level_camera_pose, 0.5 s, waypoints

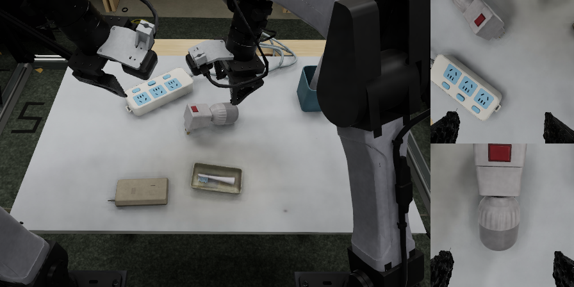R 31 461 453, -19 98 -7, -38 0 93, 77. L -150 377 395, 30 94 13, -37 24 -90, 66. Camera 567, 1 83 56, 100 -1 0
R508615363481598493462500593077 L463594349530594513463524410066

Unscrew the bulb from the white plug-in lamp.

R506629362481598492463501593078
